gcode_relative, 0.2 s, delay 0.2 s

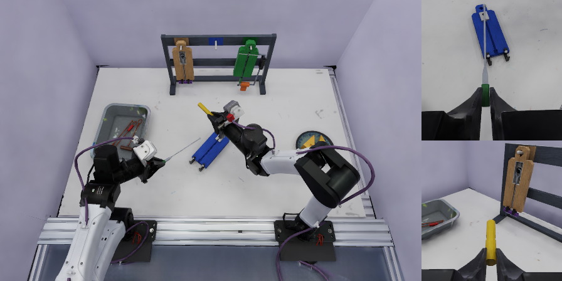R 353 12 188, 75 66 8, 66 -75 3, 13. L 194 180 151, 56 -74 -37, -79 -61 0, 10. Camera -148 8 966, 46 1 -89, 0 -100 -1

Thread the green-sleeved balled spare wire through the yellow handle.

T1 G91 G1 X0.0 Y0.0 Z0.0 A0.0 B0.0 C0.0 S0.0
T2 G91 G1 X4.7 Y-4.8 Z-2.6 A0.1 B0.3 C0.2 S0.0
